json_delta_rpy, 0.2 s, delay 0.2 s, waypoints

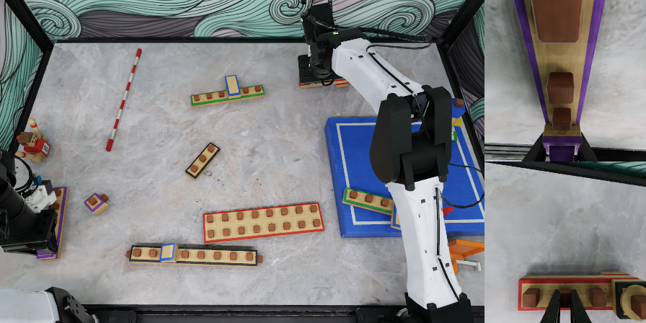R 596 -187 40, 50 -13 -86, 2 -99 16, 13. L 148 406 33, -27 -3 -96, 11 -99 0, 31. Camera -3 7 717, 45 0 -89, 0 -100 0

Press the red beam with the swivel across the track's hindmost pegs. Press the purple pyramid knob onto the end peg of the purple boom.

{"right": {"position": {"x": -0.3, "y": 0.4, "z": 18.1}, "rotation": {"roll": 0.0, "pitch": -0.1, "yaw": 0.1}, "grip": 0.00}, "left": {"position": {"x": 1.8, "y": 0.0, "z": 5.7}, "rotation": {"roll": 0.2, "pitch": -0.3, "yaw": 0.2}, "grip": 0.55}}
